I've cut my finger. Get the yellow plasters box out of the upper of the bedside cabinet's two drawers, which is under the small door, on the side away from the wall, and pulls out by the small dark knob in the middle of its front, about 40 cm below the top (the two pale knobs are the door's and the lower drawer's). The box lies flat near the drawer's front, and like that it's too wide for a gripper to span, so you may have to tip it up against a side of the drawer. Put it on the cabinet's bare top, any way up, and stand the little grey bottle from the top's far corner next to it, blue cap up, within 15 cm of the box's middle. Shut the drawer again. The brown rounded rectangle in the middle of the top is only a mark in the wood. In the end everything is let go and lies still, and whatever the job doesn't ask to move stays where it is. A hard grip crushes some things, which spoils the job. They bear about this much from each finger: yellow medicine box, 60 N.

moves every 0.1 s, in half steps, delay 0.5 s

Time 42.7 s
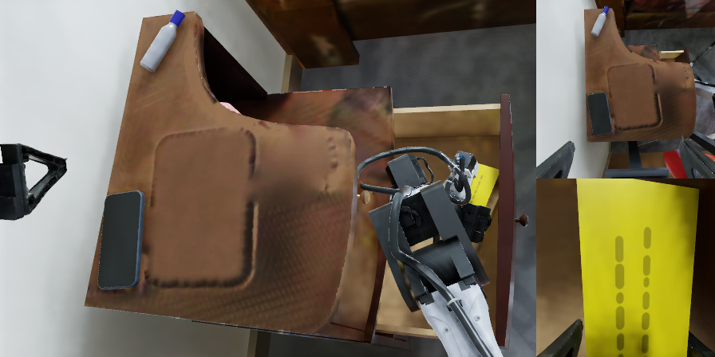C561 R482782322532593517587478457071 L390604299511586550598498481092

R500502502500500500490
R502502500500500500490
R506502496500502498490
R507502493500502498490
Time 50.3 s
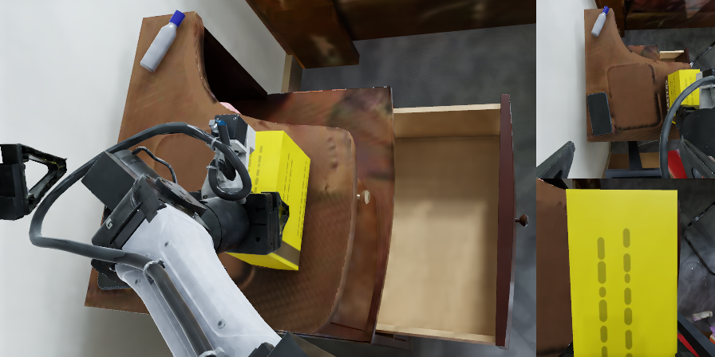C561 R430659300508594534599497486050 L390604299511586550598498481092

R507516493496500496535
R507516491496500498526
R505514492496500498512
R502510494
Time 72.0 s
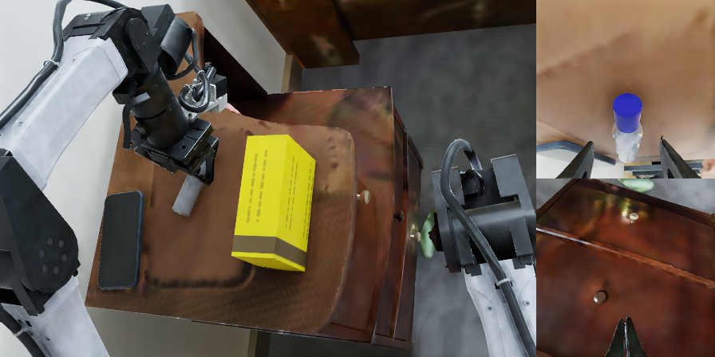C561 R466774311441576526498530405000 L398671314488596474590499456055

L499514488496500500492
L499510490496500500492
L500506496498500500492
L500504498500500498492
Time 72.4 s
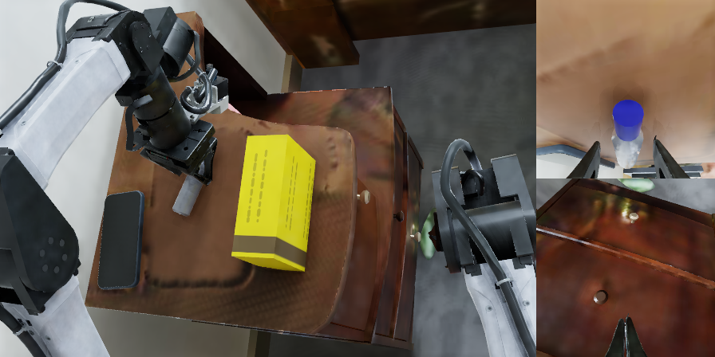C561 R466774311441576526498530405000 L398672314488596474590499457043

L500502498500500498492
L500500498500500500492
L500500498500500500495
L500482498504500496495
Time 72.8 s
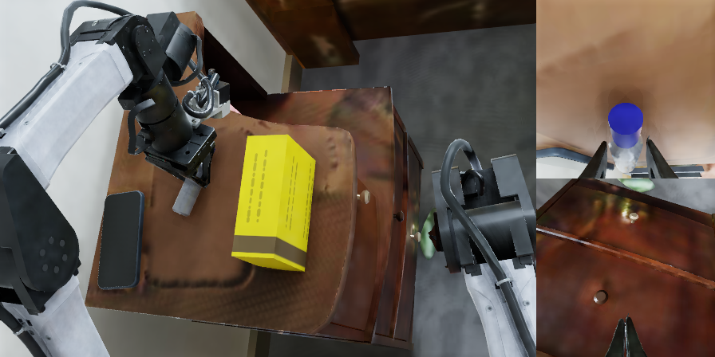C561 R466774311441576526498530405000 L398673313488595472590499457031

L500464498508500495506
L502440500519500489500
L505414508531502484500
L513406517546502478500
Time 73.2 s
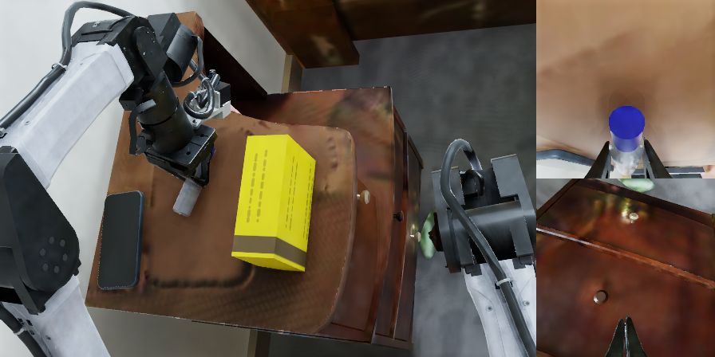C561 R466774311441576526498530405000 L398674313488595472590499457026

L517414519552502474500
L517434511550504472500
L516450505546504472500
L518454503547504470500
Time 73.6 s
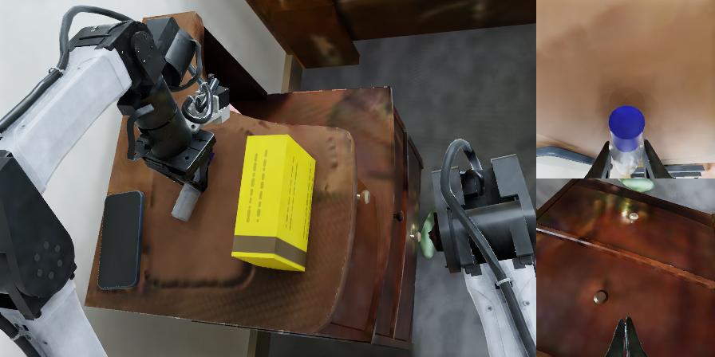C561 R466774311441576526498530405000 L398672311489596474590499457026

L518454505547504470500
L520452506547506470500
L520454506548506472500
L522456504548506472500
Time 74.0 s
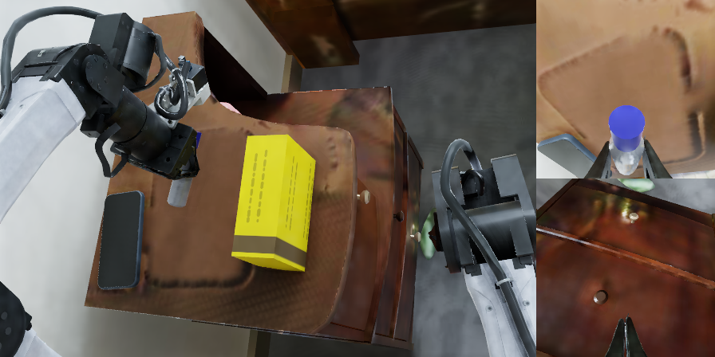C561 R466774311441576526498530405000 L400663314500600501590501456026

L522458504546506472500
L520460504547506470500
L520464504547506470500
L520466502546506472500
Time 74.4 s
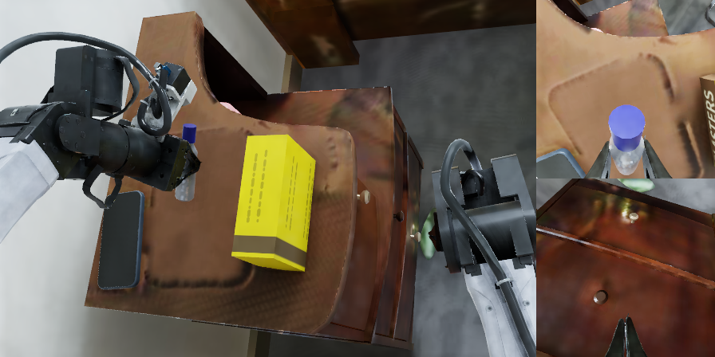C561 R466774311441576526498530405000 L403661316513595527590500456026

L522468502546506472500
L522472502545504469500
L520474500545504469500
L520476498543504469500
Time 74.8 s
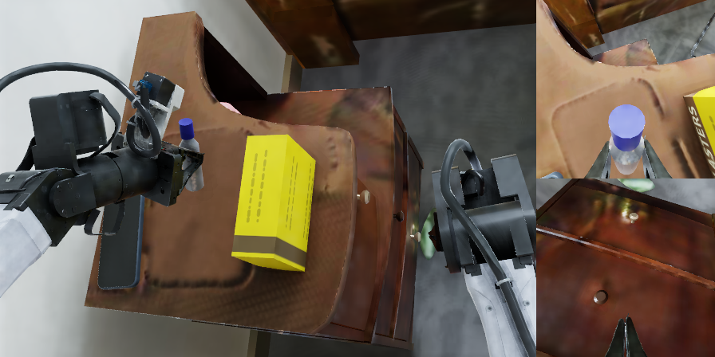C561 R466774311441576526498530405000 L406659318525582551589501454026

L518478497541504469500
L516492497532504474500
L514516497520504478500
L510532495507504487500
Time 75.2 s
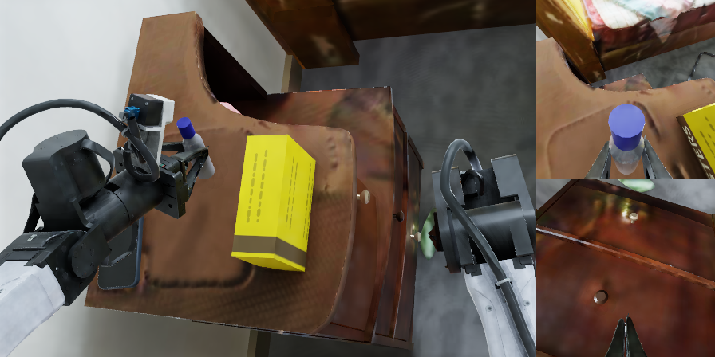C561 R466774311441576526498530405000 L409657320536560571588503453026

L508530497499502490500
L506510498500502494500
L506494502
L504486504
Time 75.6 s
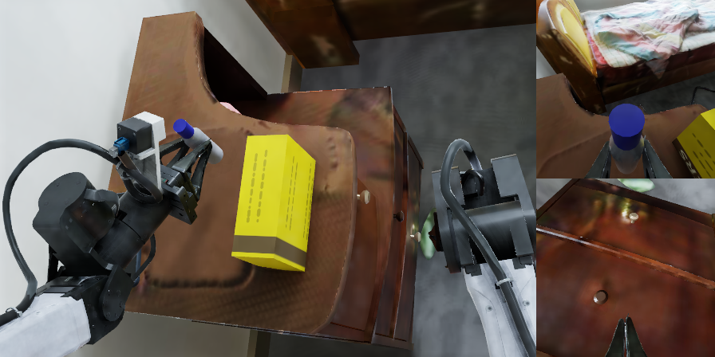C561 R466774311441576526498530405000 L412655321543534584588504453026

L504486506
L504486506
L504486506
L502486504
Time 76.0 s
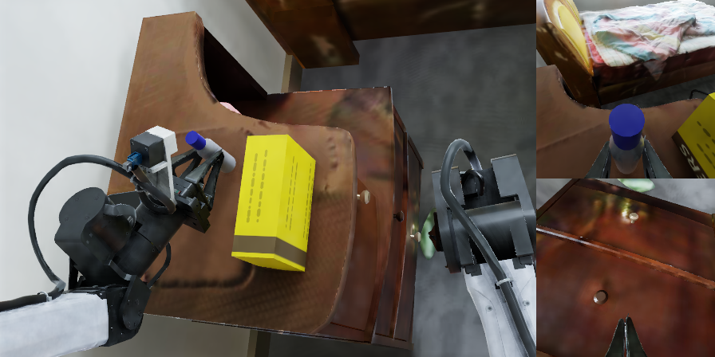C561 R466774311441576526498530405000 L412661320544532584588501453026

L502488504
L502488504
L502490506
L502490506
L500490506
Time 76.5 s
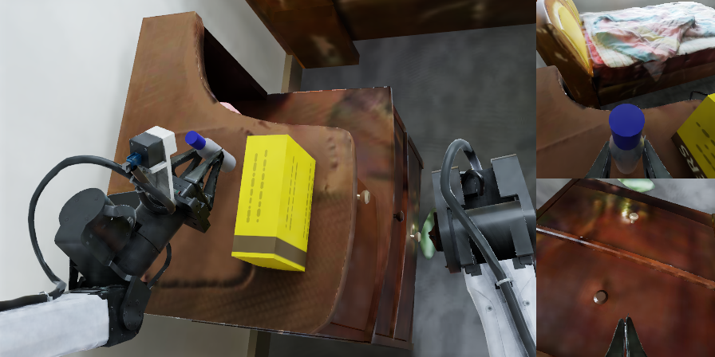C561 R466774311441576525498530405000 L412661320545532584588500453026

L500490506
L500490506
L500492506
L500492504
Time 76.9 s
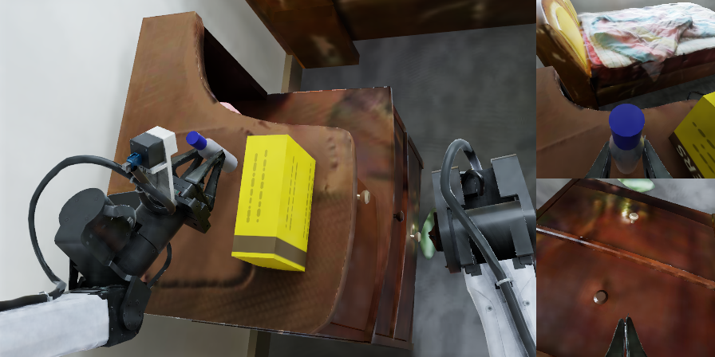C561 R466774311441576525498530405000 L413660320546531583588500452026

L500494504
L500494502
L500496502
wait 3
L500510500
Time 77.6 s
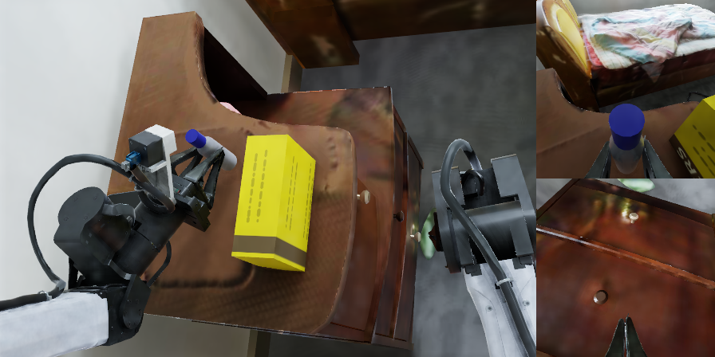C561 R466774311441576525498530405000 L413660320546531583588500452026

L500518500
L500536496494500502500
L499552492490500503500
L499548492490500503500
L499546490490500503500
L497538488492500503500
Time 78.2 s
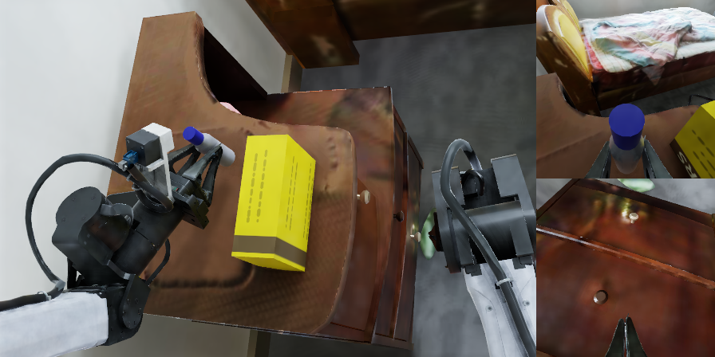C561 R466774311441576525498530405000 L413658321546527584588502452026

L497532488492500501500
L497530488492500501514
L499530486490500503507
L499532486490500503500
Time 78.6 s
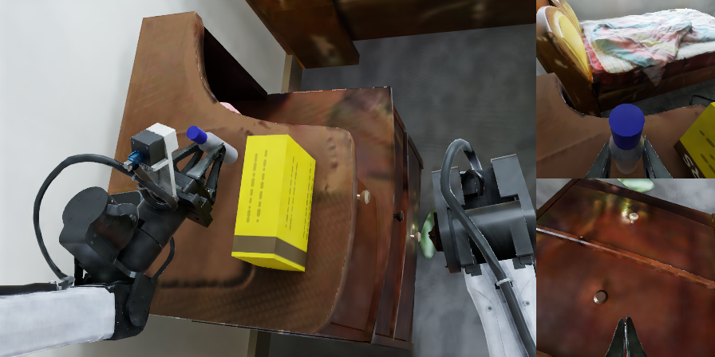C561 R466774311441576525498530405000 L413661322546527584588502452026

L499530486490500503500
L497530486490500501500
L497522488492500501500
L499518488494500502500
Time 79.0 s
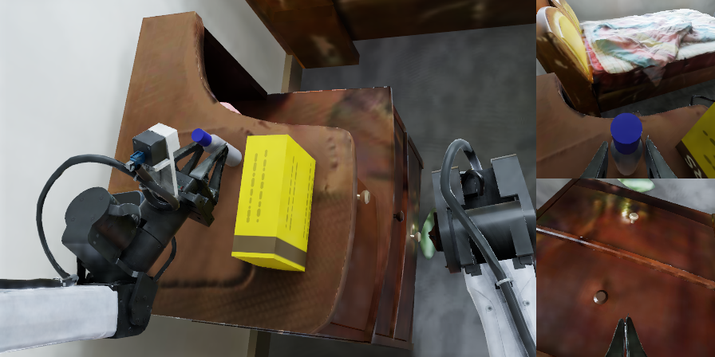C561 R466774311441576525498530405000 L413661322546527585588502452034

L499510492498500502513
L500506496498500502513
L500502500500500500521
L500498502502500500515
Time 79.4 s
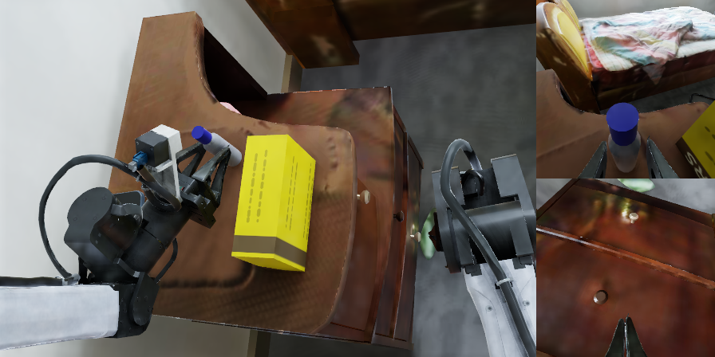C561 R466774311441576525498530405000 L413663322546529584588501452033

L500498502502500500507
L500496502
L500496502
hold
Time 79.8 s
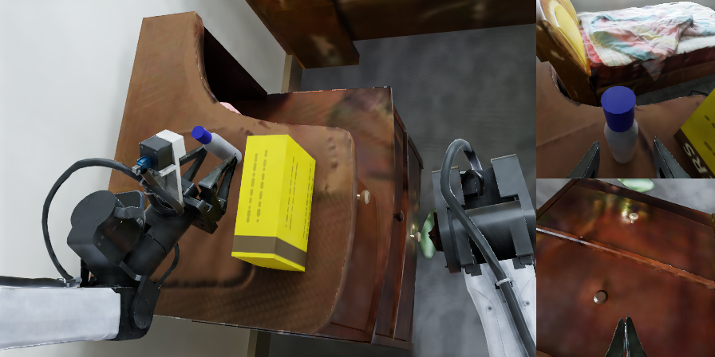C561 R466774311441576525498530405000 L413665320546531583588500452049

hold
hold
hold
L496486494498500502500
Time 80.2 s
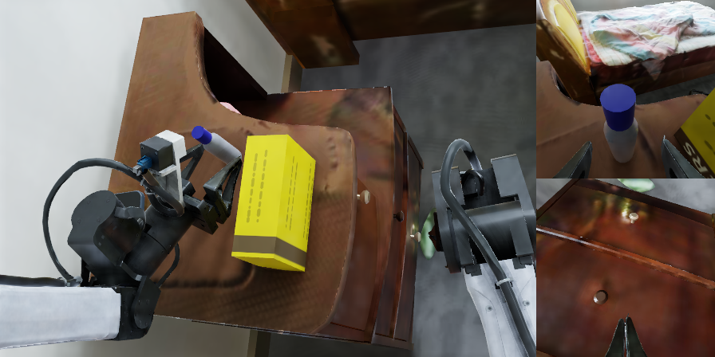C561 R466774311441576525498530405000 L413665320546531583588500452060

L493472487496500502500
L489446483498500504500
L487428485
L485420487504500504505
L485420485500500504505
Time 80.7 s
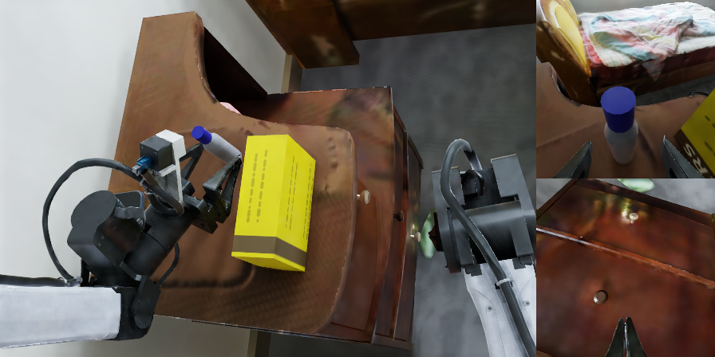C561 R466774311441576525498530405000 L413665320546532583587500452060

L487404491502502506500
L486388497506502506500
L484386495506502506500
L485388493503502508500
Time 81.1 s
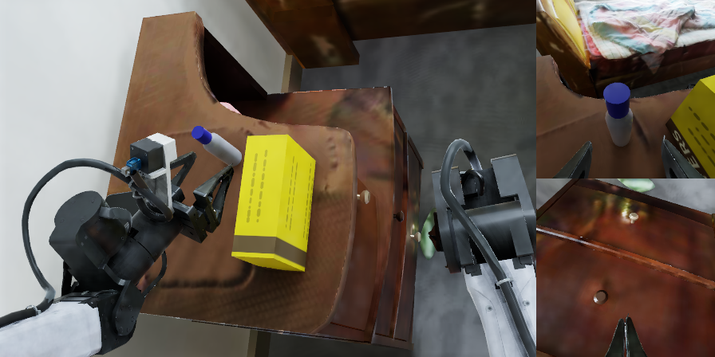C561 R466774311441576525498530405000 L411661315545539581588498452061

L486400495506502506500
L490412499508502505500
L494436504510502503500
L498454506510502501500
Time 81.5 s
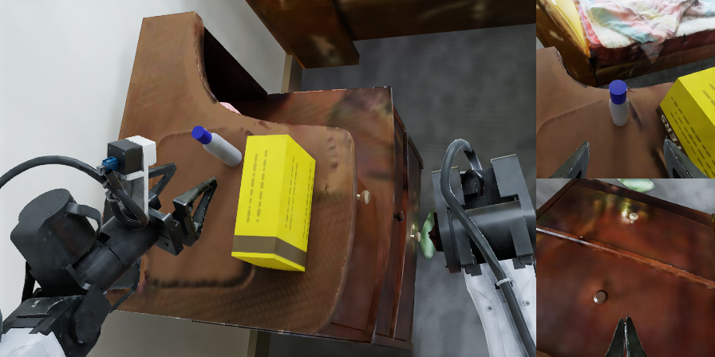C561 R466774311441576525498530405000 L409653310543548576588497453064

L500462506508502501500
L500466506508502499500
L499464508508502499500
L499464508508502499500
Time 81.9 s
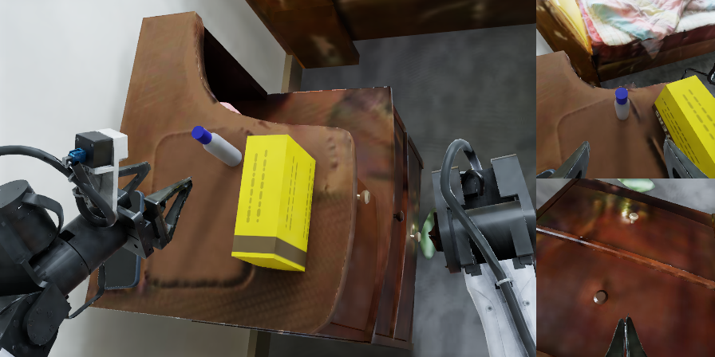C561 R466774311441576525498530405000 L407643307541553574588498452064

L500470506506500498500
L502482502
L500494500
hold
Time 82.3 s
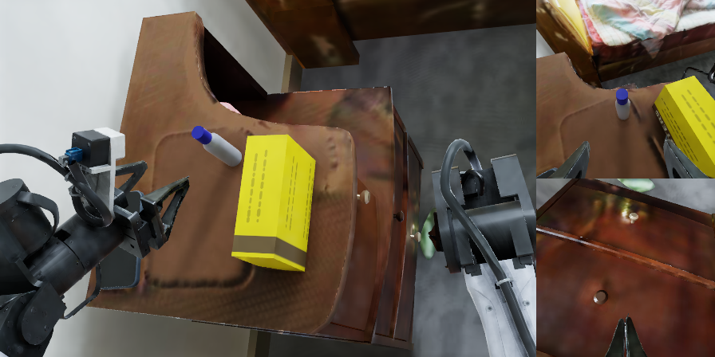C561 R466774311441576525498530405000 L406642307541553574588499452064

hold
hold
hold
hold
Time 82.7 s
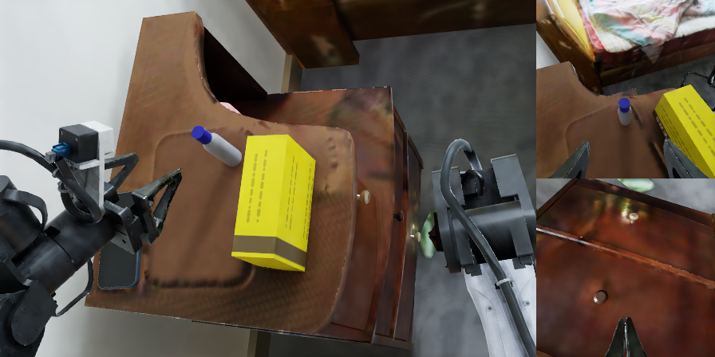C561 R466774311441576525498530405000 L406638308542550576587501452064

hold
hold
hold
hold
